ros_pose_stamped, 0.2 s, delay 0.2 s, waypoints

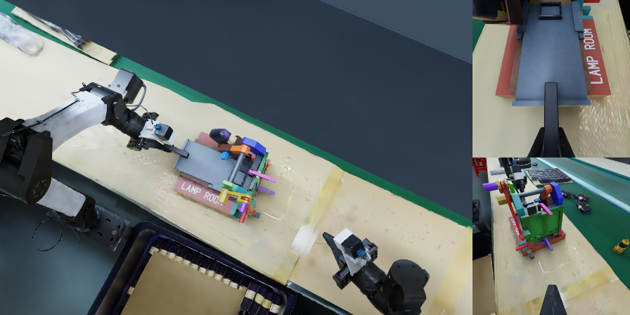R 208 -170 205, 37 83 -41, 91 -41 0, 0. L 256 274 71, 5 -72 -69, -100 -7 1, 14. Camera 64 -26 1053, 24 12 -96, 45 -89 0
right_pose: {position: {x: 0.2083, y: -0.1705, z: 0.2048}, orientation: {x: -0.705, y: -0.456, z: -0.456, w: 0.294}}
right_gripper: {position: 0.0000}
left_pose: {position: {x: 0.2563, y: 0.2737, z: 0.0711}, orientation: {x: 0.674, y: -0.626, z: 0.284, w: 0.270}}
left_gripper: {position: 0.0140}

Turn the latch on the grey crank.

right_pose: {position: {x: 0.2093, y: -0.1706, z: 0.2049}, orientation: {x: -0.708, y: -0.453, z: -0.454, w: 0.296}}
left_pose: {position: {x: 0.2571, y: 0.2763, z: 0.0680}, orientation: {x: 0.677, y: -0.628, z: 0.279, w: 0.265}}
left_gripper: {position: 0.0000}
